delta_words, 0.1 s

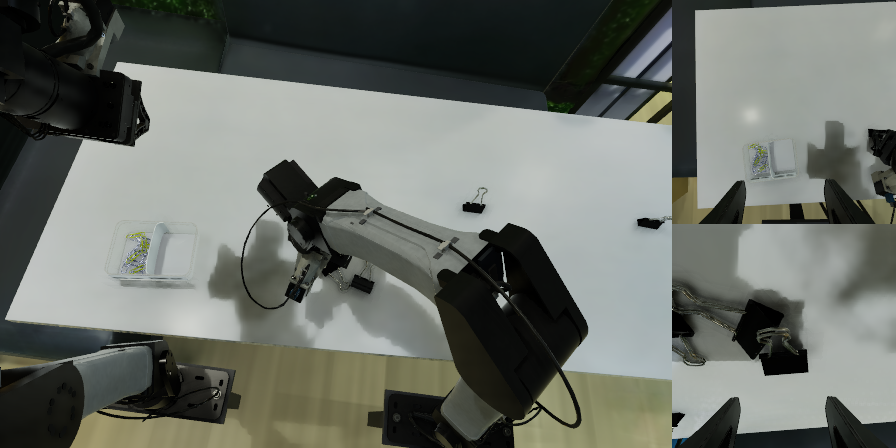R 39 657 287, 15 93 34, -90 -1 44, 62. L -227 390 316, 7 88 47, 99 -1 -12, 57. Camera 712, 7 90 43, 100 -8 0

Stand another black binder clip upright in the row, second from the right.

R right 1 down 2 near 2 tipaway 0 open 1 L open 1
